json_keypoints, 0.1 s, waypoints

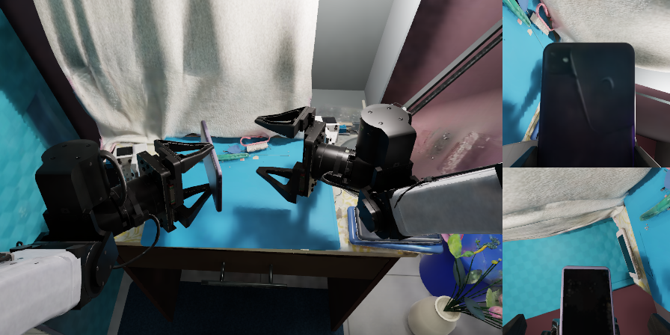R 405 42 140, 36 92 -14, -30 -3 -95, 95. L 347 126 154, 67 -70 -25, 31 -4 95, 73. Camera 46 38 581, 59 4 -81, 6 -100 -1
{"right": {"points": [361.7, -69.2, 157.7, 421.8, 43.4, 195.2, 387.7, 39.7, 85.8]}, "left": {"points": [266.8, 210.0, 183.9, 362.0, 124.6, 197.9, 332.8, 128.1, 109.9]}}

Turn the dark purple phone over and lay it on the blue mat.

{"right": {"points": [362.3, -64.7, 161.9, 418.0, 48.5, 203.8, 388.3, 46.1, 93.1]}, "left": {"points": [269.2, 197.8, 184.1, 354.8, 106.7, 205.7, 334.2, 105.6, 126.1]}}
